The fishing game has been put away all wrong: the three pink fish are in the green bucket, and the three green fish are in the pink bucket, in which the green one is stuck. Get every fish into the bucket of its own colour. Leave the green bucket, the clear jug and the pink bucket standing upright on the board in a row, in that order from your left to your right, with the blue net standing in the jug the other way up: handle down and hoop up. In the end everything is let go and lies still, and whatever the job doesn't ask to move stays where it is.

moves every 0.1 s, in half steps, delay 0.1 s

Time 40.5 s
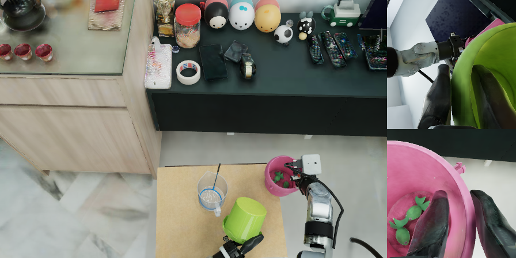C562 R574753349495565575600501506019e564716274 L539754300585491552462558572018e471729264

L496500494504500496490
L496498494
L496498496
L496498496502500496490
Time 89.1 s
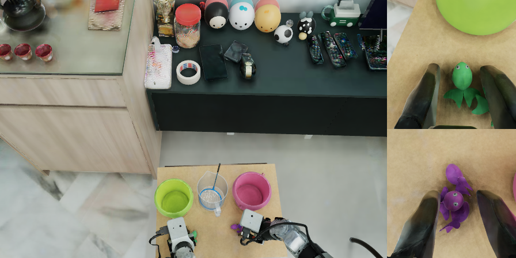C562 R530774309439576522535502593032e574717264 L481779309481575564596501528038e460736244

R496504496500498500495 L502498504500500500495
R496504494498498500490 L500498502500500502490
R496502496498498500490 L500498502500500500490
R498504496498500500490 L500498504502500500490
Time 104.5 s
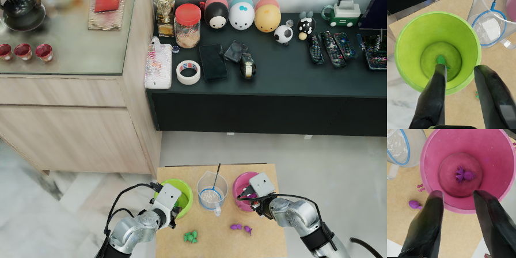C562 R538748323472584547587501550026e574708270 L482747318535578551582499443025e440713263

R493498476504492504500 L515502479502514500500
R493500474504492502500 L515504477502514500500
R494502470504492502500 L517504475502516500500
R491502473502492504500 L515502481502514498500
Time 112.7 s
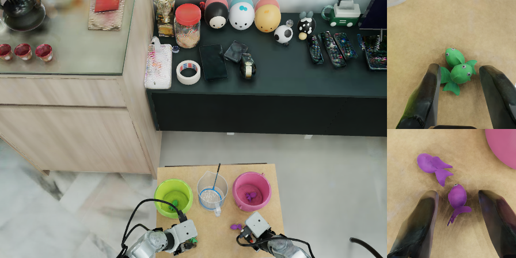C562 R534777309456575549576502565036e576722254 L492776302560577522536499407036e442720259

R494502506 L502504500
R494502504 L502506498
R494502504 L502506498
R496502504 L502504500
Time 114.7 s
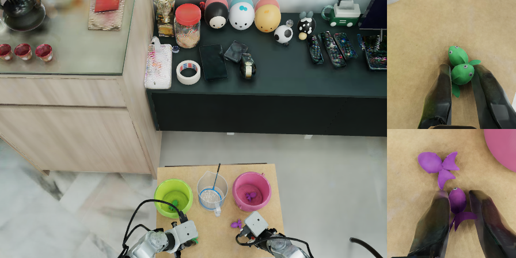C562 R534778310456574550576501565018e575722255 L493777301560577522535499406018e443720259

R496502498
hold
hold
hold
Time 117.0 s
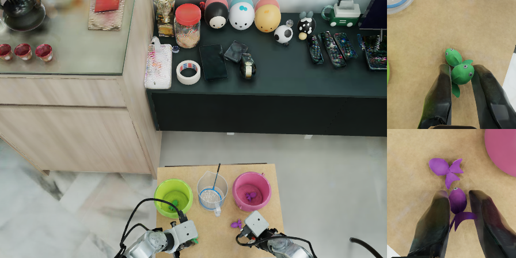C562 R533773308455575548575502566018e577720255 L492772300559578521535499406018e440717258

R502496504 L502498502
R502498504
R502498502
R502498504
R502498502
hold
R502498502
R500496504
R500498502
R502498502
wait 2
R500476504502502500500 L498474500500498500500
R500452506502504498500 L498448502500494500500
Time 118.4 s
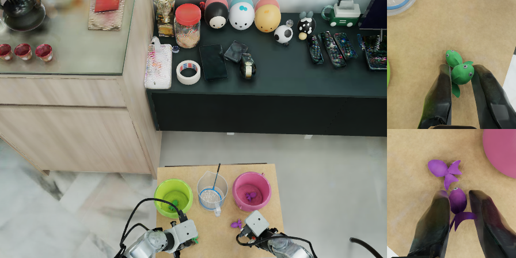C562 R534771309456575550576501565018e578718255 L492770301559578523537499407018e439716259

R500432506498508498500 L495428512498486502500
R498422508496512498500 L493420526498476504500
R500418508494518498500 L486420535496470506500
R502416506492520496500 L482422535496468506500
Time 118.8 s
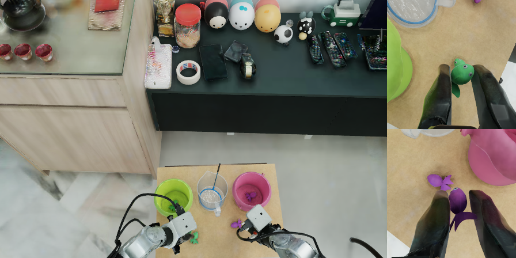C562 R534757311463577552582501558018e579715258 L490756306553579531550500413018e439713261

R507424518490524495500 L474432543494464508500
R510430531488526495500 L469440546494462508500
R512460533488522497500 L468466540494468506500
R511486527490516497500 L468488530494476506500
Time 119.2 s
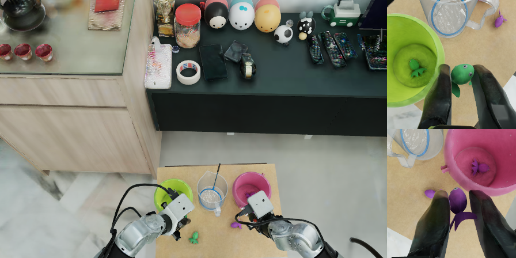C562 R535747316471580553588501547018e577712263 L487747313545581538565499424018e440711265

R511500525492512498500 L473498525496482504500
R509500527494510498500 L479498525498486502500
R509500525496508498500e481508519 L481498523498486502500
R507500522496508500500e481510517 L483498523500488504500
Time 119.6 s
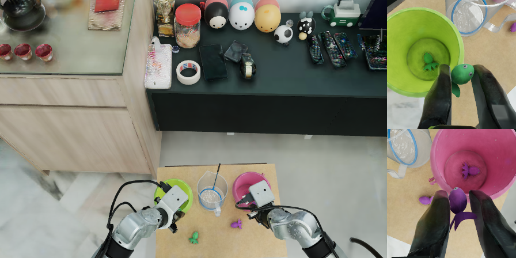C562 R536747320475582551591502542018e575712267 L483748317540583540572498431018e441710267

R507496520500506498500 L485498519500490504500
R511494523500506496500 L487498515500492502500
R507494520500506498500 L487498515500492502500e498484506
R507496520 L487496517500492502500e498484506
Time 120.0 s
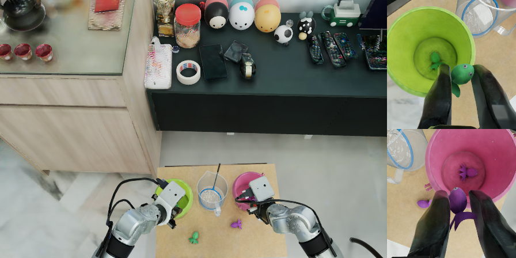C562 R537747323477583551592502539018e573712269 L481748320536584541576499435018e442710268

R505498516500504498500 L491498514500494502500
R503498516 L491500512500494502500
R501496514500504498500 L491498512500494502500
R503496514 L493496512
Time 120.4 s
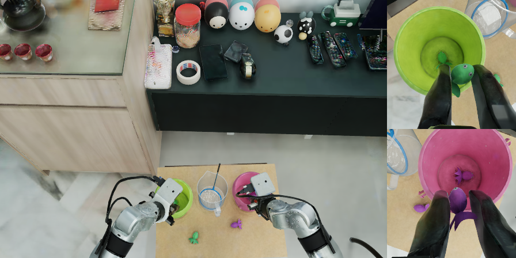C562 R538747325478583551593502537018e571712271 L479748321534584542579499438018e442708269

R501496514 L493496512500496500500
R501498512500502498500 L493496510500496502500
R501496512 L493496510
R501496510 L493496510502496502500
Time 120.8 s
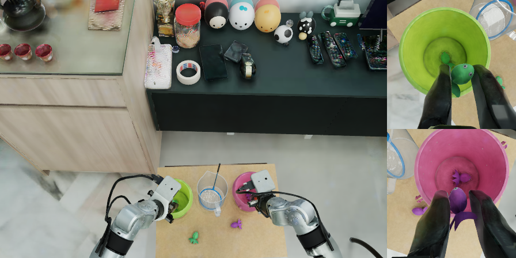C562 R538747326479584550594502535018e571711272 L479748322533584542580498440018e442708269

R501496510500502498500 L493496510
R501496510 L493496510
R501494512 L493496510502496502500
R501496510 L493496510
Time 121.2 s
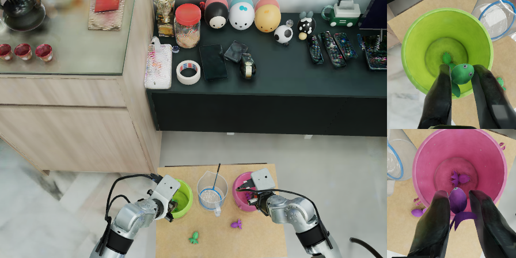C562 R538747327480584550594502534018e570711273 L478749323533585542581498441018e443708270

R501496510502502498500 L493496510502496502500e498486504
R499496510 L491494512e496484506
R499494512 L496496508500498502500
R499492512502502498500 L496498506500498502500
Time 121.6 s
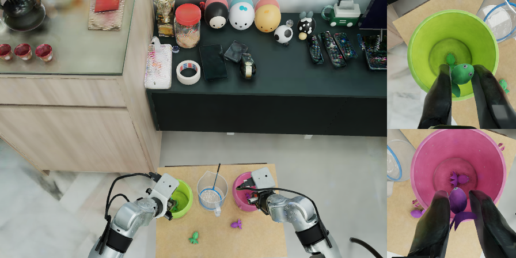C562 R539747328481585550594502533018e569711273 L477749324531585543582499443018e442707270

R499494512 L496496508500496500500
R499494510 L496496508
R502494508 L498494506
R500494506 L498494506
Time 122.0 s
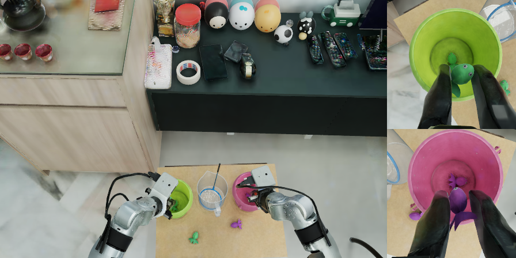C562 R539747329481585550595502532018e569711274 L477749325530585543583499445018e443707270

R500494506 L500494504
R500494506 L500494504
R500494506 L498494504
R500494506 L500494504
R500494506 L500494504
R500496504 L498494504
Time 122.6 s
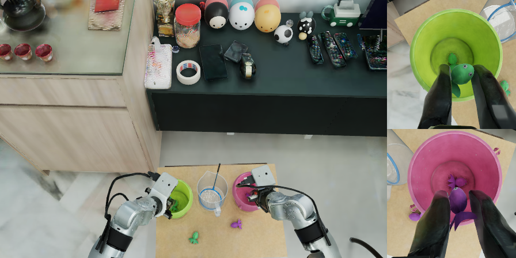C562 R539747329482585550595501532018e569710274 L477749325530585543583499445018e443706270

R500496504 L498494504
R500496504 L500494504
R500496504 L500494504
R500496504 L498494504
R500496504 L500494504
L500494504
L498494504
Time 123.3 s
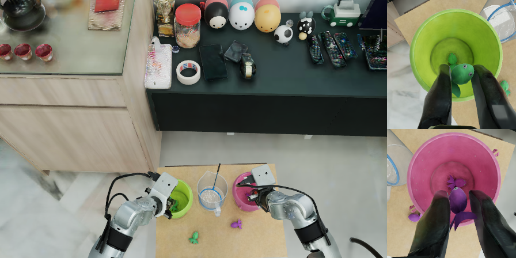C562 R539747330482584550595501532018e569710274 L477749325530585543583499445018e443706270

L500494504
L500494504
L500494504
L500494504
L500494504
L498494504
L498496504
L498496504
L498496502
L498496502
R498512504496502500500 L500506506498502504500
R496522506494502498500 L504518508496504506500
R497530510492502498500 L501528512494504508500
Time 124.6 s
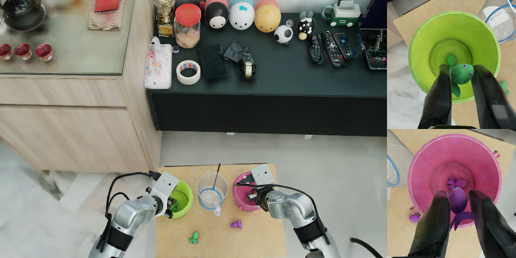C562 R538748330482585549595501532018e568710275 L478750325531586541582498443018e444706271

R502528508494500498500 L497526512496502508500
R502530508494500498500 L497526512496502508500
R499530510494500496500 L499526512496504508500
R497532512492502496500 L499530512493504510500
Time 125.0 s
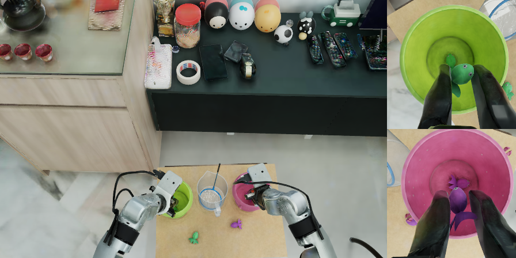C562 R537754332483588545594502533018e565710277 L479755327529588537581498442018e448706274

R502528508494502496500 L495526512495504510500
R504530508494502498500 L495526512495504510500
R501530510494500498500 L495526512495504510500
R499532512492500496500 L497528512493504510500
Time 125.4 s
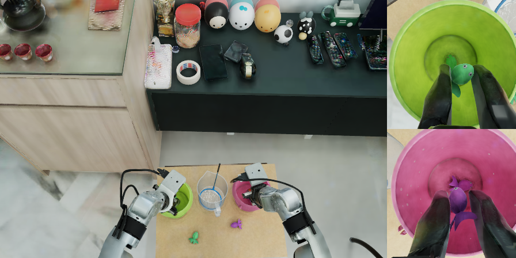C562 R537758333484589542595502532018e562710279 L480760328527591533580498440018e451706277

R504528508494500496500 L493524512495502510500
R506530508494502496500 L491526512495502510500
R502532508496502496500 L493528514498504508500
R501526510 L493522512498504508500
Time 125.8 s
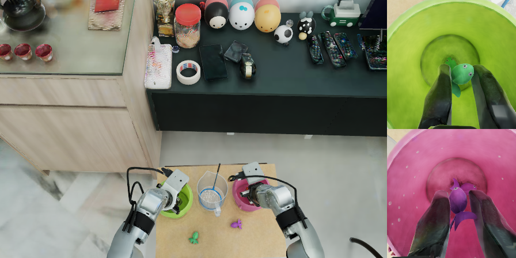C562 R536763335485591538595502532018e557710281 L481765329526592528579497438018e457706279

R506522508 L489518511500502508500
R504518508500500498500 L491514510502500506500
R502510506 L492508508
R504504504 L492500508
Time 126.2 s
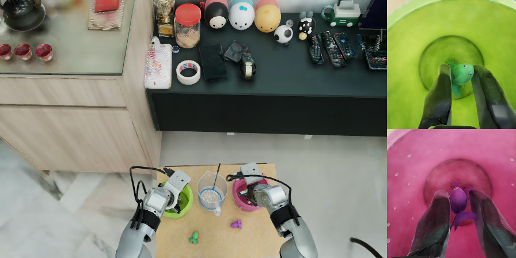C562 R536767336486592537595502532018e554710282 L481767330525593528579498438018e460706280

R504500502500498498514 L492500504502502504514
R502500502500498498508 L492500502500502506508
L494498502
L492498502
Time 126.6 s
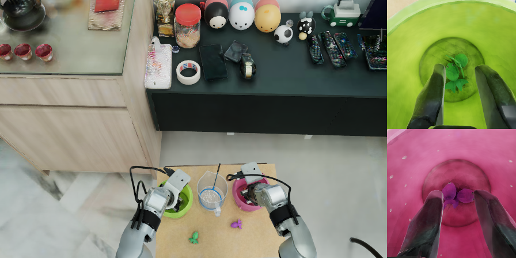C562 R536767336486592537595502532026e554709282 L481768330525593528579498438026e461707280

L494498504
L494498504
L492496504
R504472492508500502500 L488466497510502499500
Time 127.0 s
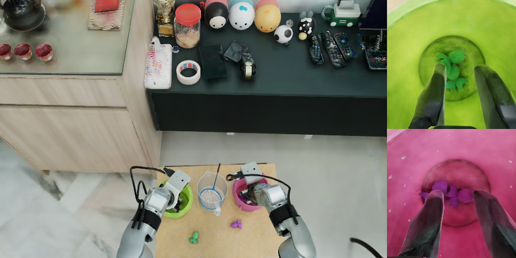C562 R536767336486592537595501532026e556710281 L481768330524593528579498439026e458707279

R507446482516500505500 L482438491519502491500
R496424472521498511500 L491418483523504483500
R485416473523496513500 L511410483523506479500
R486416471523498513500 L515416479523502483500
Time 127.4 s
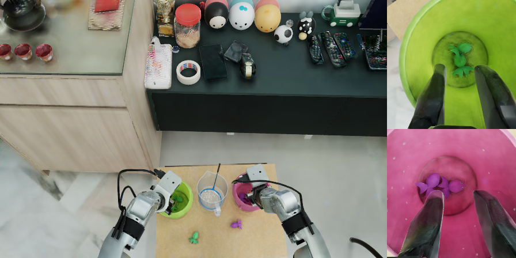C562 R539757332486587547595498532026e564712276 L476758328529588538579500439026e447707274

R488420469521498513500 L520424473519500485500
R482446469515500511500 L528448472513498489500
R480470471510502509500 L529468478506496494500
R478488471506502506500 L527486477502494498500
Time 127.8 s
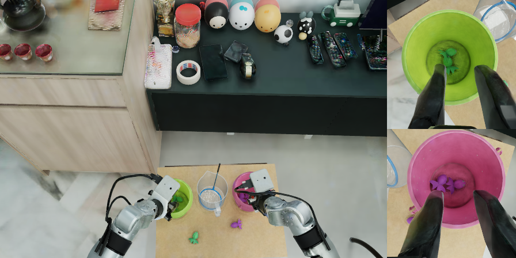C562 R537748327482581556595499532026e570714271 L480749323534582545580499441026e441708268

R481492475504502506500 L523490479502494500500
R479494475502502506500e491530485 L521494477502494500500
R479498473502504504500e487532485 L523494479500494500500
R484500471 L525496477500494500500
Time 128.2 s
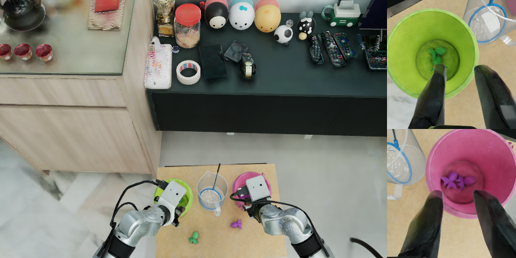C562 R533747323482580558595500530026e569718269 L484749319532582547583500445026e443712267

R489498475502504502500 L523496477
R485502475 L519502475500494500509
R485506475502504504500 L517506477500494500509
R485508475 L521508477500494500505
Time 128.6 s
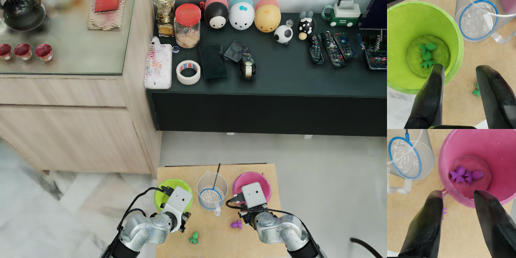C562 R531747319482579559596500529026e568721267 L487750315530583548585500448034e444715266

R485510475 L521508477502494500500e519532487
R489510477500502502500e487526481 L519508479500496500500e519532487
R491518477500502502526e485528477 L511512483500496500500
R499522482502502502526 L503516484502496502500
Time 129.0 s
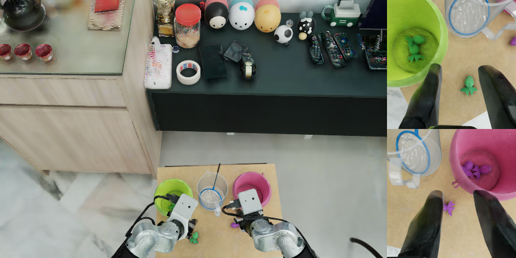C562 R527750315481578560596502528043e566725263 L491752311528583548587499451034e447721263

R507524488504504498515 L505524480502496502500
R501526486 L507524484504494502500
R499526486502504500500 L509526484
R497530482 L509526482502496502500
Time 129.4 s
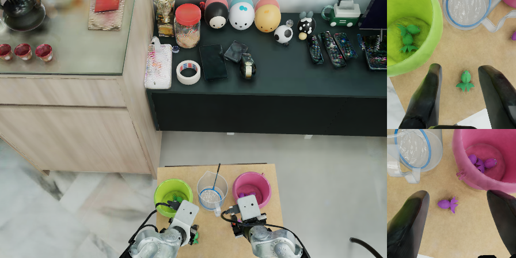C562 R528754314483577562597501526052e565728259 L491757308526583549589499455034e448724260

R497530482502504502500 L507526482
R497530482 L509524482502496502500
R499518488 L507516488e511516487
R499518490 L507514488
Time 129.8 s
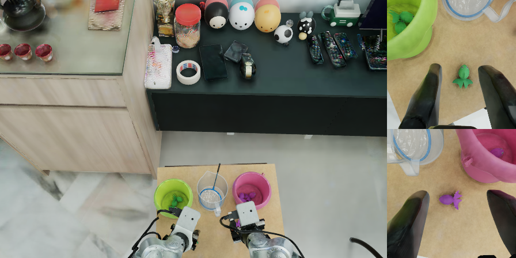C562 R527757312483576563597501524052e565730256 L493761305525583550591499458034e449727256

R501522488 L505516488502500502500
R501526484 L505518488502498502500
R501526486500502500500 L509518486
R501526486 L509516486
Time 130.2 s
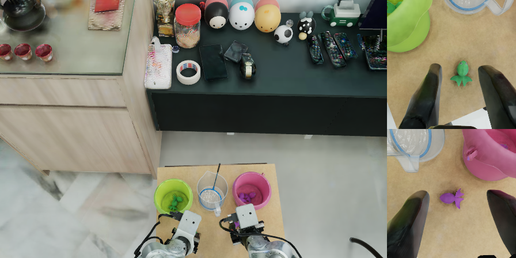C562 R527760311483575564597501524052e565730255 L492764304523583551592499460034e450728254

R501522488 L509514488500502502500
R501520488 L509512488
R501520488 L507514488500500500500
R501520486498502500500 L505516488
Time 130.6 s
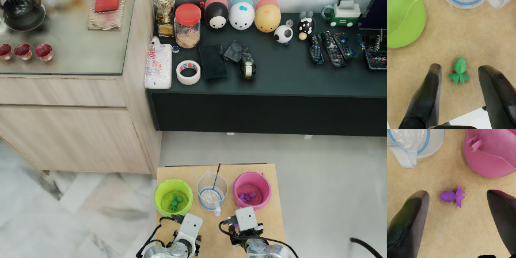C562 R527763311484575564597501524052e565731253 L493766303522583551592500461034e450729253

R501520486 L507512488
R501518486 L509510488
R503516488 L509510488500502502500
R501514488 L509508490
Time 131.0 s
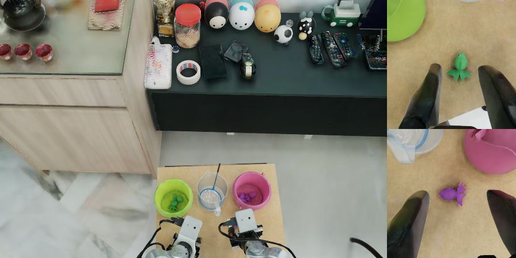C562 R527765310484574565597501523052e565732252 L493767302522583551592499462034e450730251

R501514488 L507508490
R503516488 L505508490500500500500
R501514486498502502500 L505508490
R501514488 L506508492
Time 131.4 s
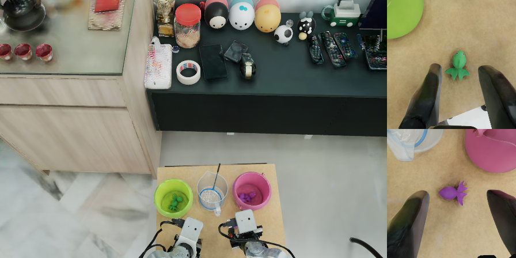C562 R527766310484574565597501523052e565732251 L493768301521583551593499463034e451730251

R501512488 L508506492
R501512488 L509508490
R501514488 L507510490
R501514488 L507508490
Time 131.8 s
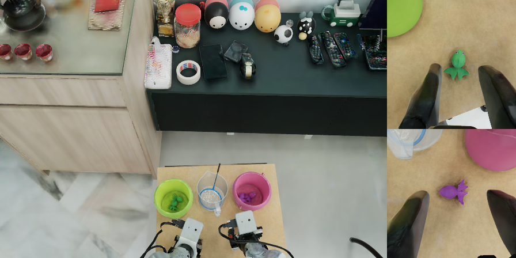C562 R527767310484574565597501522052e565732250 L494769301521583552593500463034e451731250

R501514486 L507508490
R501514486 L507508488500502502500
R501514486 L507508488
R501512488 L507508490
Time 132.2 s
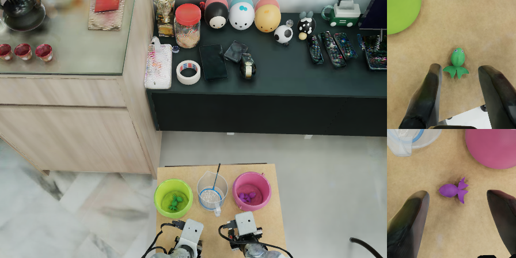C562 R527768309484574566597501522052e565732250 L494770300521583551593500463034e451731250

R501510488 L504506492
R501510488 L506504492
R501508488 L504504492
R501508488 L504504492
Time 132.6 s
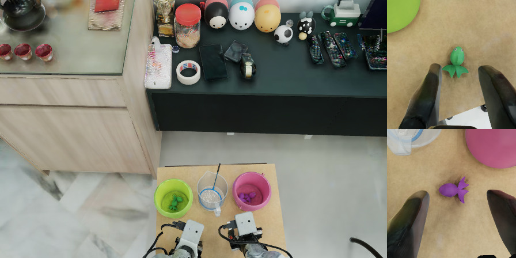C562 R527768309484574566597501522052e565732250 L494770300520583552593500463034e451731249

R501508488 L504504492
R501508488 L504504492
R501508488 L504504492
R501508488 L504502494
R501508488 L504502496
R498504492 L504502496
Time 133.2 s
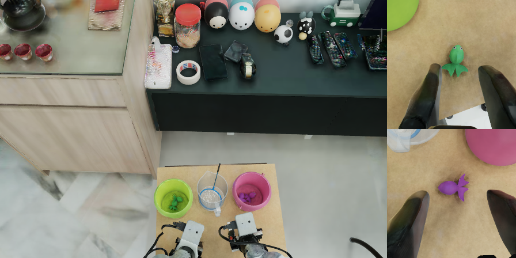C562 R527769308484575565598501522052e565732249 L494770300520583552593500463034e451731249

R498502496 L504502496
L504502496
L504502496
L502500496
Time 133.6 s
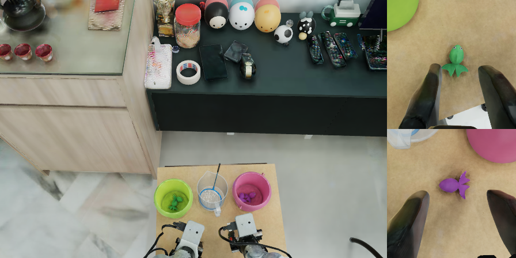C562 R527769308484575565597501522052e565732249 L494771299520583551593501463034e451731249

hold
hold
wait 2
R498506506 L504504506500504500500
R495510512500496500500 L505508512500508500500
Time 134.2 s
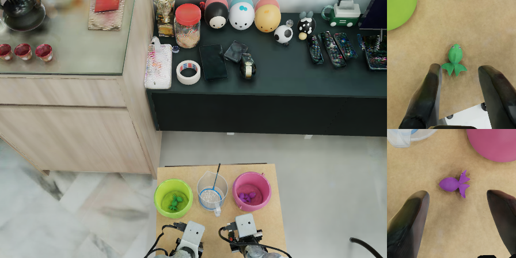C562 R527769308484575564597502522052e565732249 L495770299521583551592500462034e451731250

R497514516 L503514518500510500500
R497512516500496498500 L501514518500508502500
R499512516500496498500 L501512518500508502500
R497508514 L501508514
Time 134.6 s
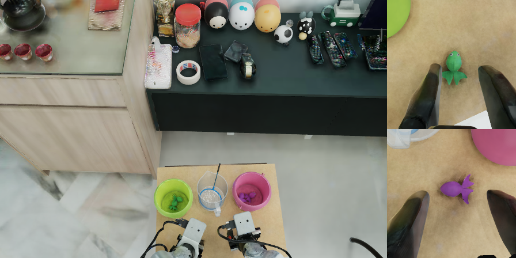C562 R526772310482575563597502525052e564732251 L496772302524583550590500456034e451730252

R499508512 L499510512
R499506510 L499510510500502500500
R500506508502498500500 L499510512
R499506510 L501510510502502500500
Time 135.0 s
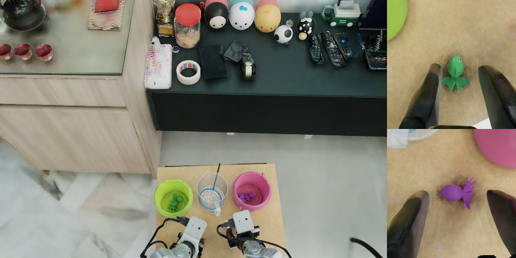C562 R526773311482575563597502526052e564732252 L496774303526584548589499454034e451730253

R499504510 L499508510
R502504508 L499508510
R500504508 L500506508
R500504508 L500506508500502500500
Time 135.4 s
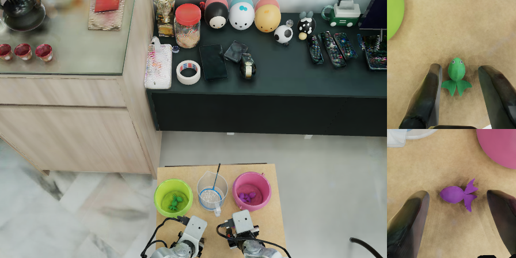C562 R526775312481575563596502527052e563732252 L496776304525584549589500454034e452730254

R500504508 L500504506
R500502506 L500506506
R500502506 L498504508
R500500506 L498504508
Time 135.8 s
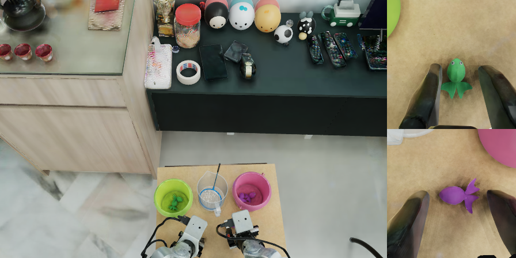C562 R526776312481575563596502527052e563733252 L496777304526584548588499453034e452730254

R500502506 L500502506
R500502508 L500502506
R500502508 L502502506
R502502506 L500504506
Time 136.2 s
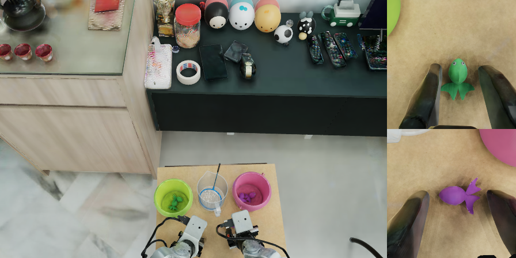C562 R526777312481575563596502527052e563733252 L496778304526584548588499453034e452730254

R500502506 L500504506
R500502506 L500504506
R502502506 L500504506
R500500506 L500504506
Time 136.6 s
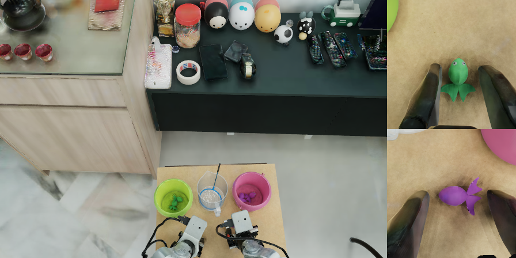C562 R525778312481575563596502526052e562733252 L496779304526584548588499453034e452730254

R500500506 L500502506
R500500504 L500500506
R502500504500500498495 L498502504502500502495
R502500502500500498495 L498500504502498502495
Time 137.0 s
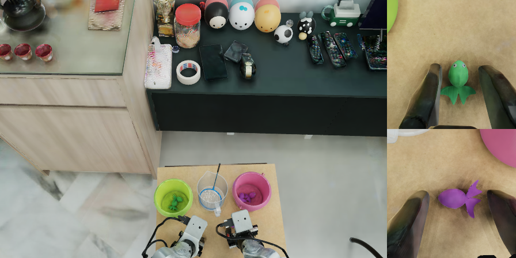C562 R526778313482575564596501526049e562733252 L496779305526583549588500453031e452730254

R500500502500500500490 L500500502500498500490
R500500502500498500490 L500500502500500500490
R500500502500498500490 L498500502500500500490
R500500502500500500490 L498500502500500500490
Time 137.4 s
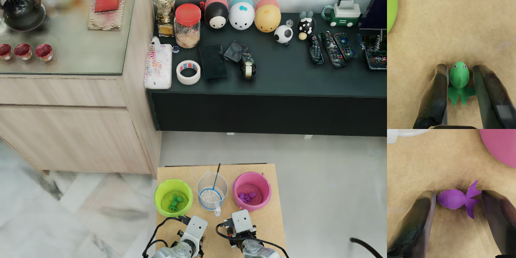C562 R525778313481575564596502527038e562733252 L497779305526583549588500453019e453730254

R502500502500500498490 L498500502500500500491
R502500502500500498490 L498500502500498500492
R502500502500500498495 L498500502500498500495
R500500502500500500495 L498500502500498500495
